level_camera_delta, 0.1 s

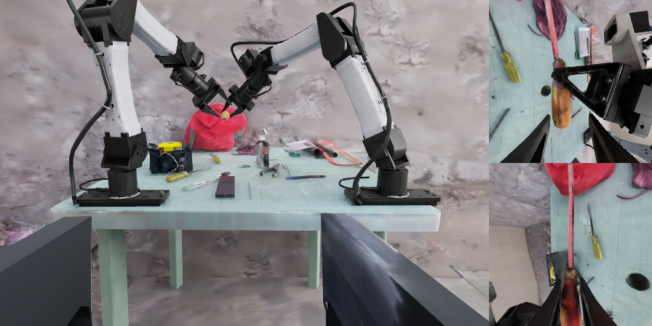R -63 53 1065, -65 67 35, 72 69 0, 24. L -73 33 1001, 66 62 42, 70 -72 -4, 52. Camera 236, 0 21 98, 100 0 0

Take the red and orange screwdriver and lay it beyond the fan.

R500500500501501500476 L505524502496494503499
